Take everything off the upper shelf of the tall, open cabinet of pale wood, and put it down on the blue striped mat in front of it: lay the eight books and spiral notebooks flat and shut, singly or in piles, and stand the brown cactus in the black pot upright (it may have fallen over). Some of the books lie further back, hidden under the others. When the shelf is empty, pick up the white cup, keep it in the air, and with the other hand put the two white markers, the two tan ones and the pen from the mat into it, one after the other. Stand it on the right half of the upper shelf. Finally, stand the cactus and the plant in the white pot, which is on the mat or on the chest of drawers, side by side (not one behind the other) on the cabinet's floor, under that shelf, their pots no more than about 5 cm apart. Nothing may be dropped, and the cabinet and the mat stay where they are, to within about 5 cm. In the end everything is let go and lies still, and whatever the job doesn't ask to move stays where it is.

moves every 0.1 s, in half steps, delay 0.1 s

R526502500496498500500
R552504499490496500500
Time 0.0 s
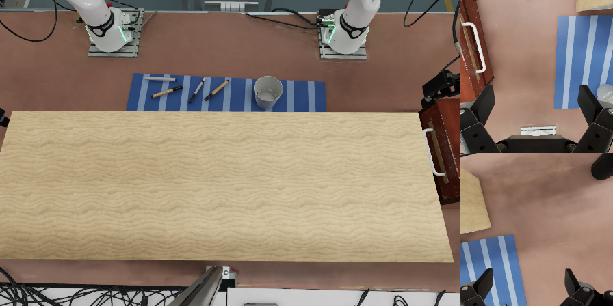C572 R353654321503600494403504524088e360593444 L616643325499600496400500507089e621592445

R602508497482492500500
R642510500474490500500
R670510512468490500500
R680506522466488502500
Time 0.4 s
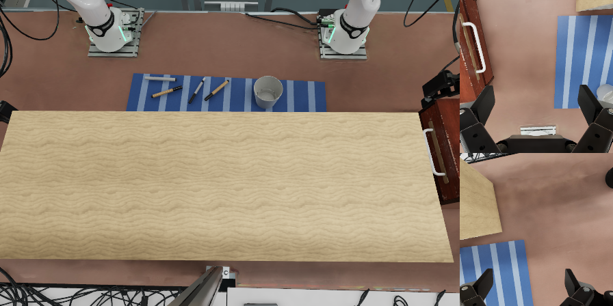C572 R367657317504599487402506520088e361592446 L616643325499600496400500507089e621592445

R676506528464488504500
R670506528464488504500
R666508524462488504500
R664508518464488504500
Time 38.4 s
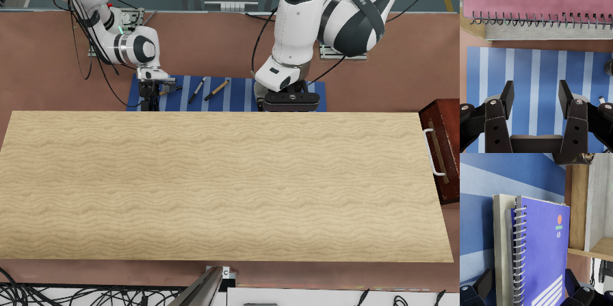C572 R418750361499558419498419442088e386601435 L529683328501593463400502501052e604595442

R482402536494508502500 L449514419492498502500
R484370532496520494500 L473502422494498502500
R486348532500530486500 L487496424
R494354540504548470490 L495496426
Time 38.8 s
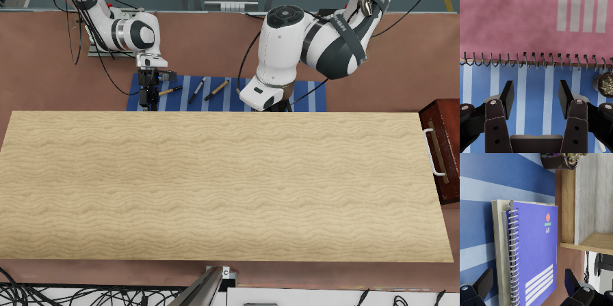C572 R419739367495557418493418443088e381595446 L521687317499592461400499501052e598601433

R501366546506562458490 L497498430
R505386550507572452483 L497500448
R509404552509576448492 L498502466
R511424550509578448486 L498480490492500496500
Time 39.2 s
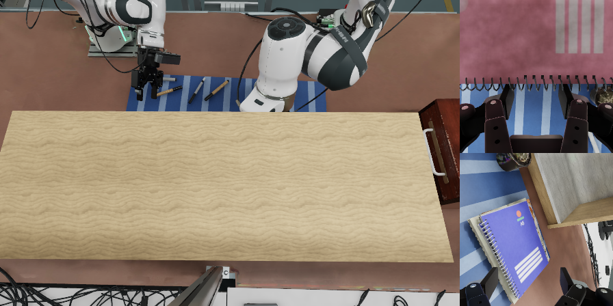C572 R420720375484562423457425449074e368589465 L521686309498591459400498500052e596604429

R509436546509580448493 L500458508482500496500
R510452542507584450487 L500434508464500496500
R514464540507586450493 L502418508450500499500
R518484540507588454487 L508438468436498501500
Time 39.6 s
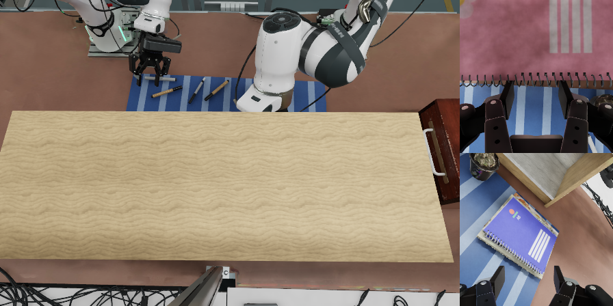C572 R423711383475572435422446470061e361588475 L519681307500587450400500501052e595604429

R520498542507590454493 L513464426428498501500
R520516542507592456488 L513492386444500503500
R523532544508592458494 L504512360462502502500
R527554546510594462491 L496516338480502502500
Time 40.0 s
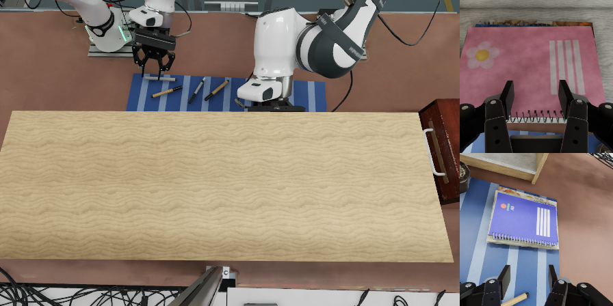C572 R426710391470581449405470508048e361588476 L521674296501566425400501500052e595603431

R529572546512594464500 L488510318484500502500
R533594546514596466495 L478514320492502502500
R537612544516598466500 L474520328
R542628542516598466500 L474538352504504502500
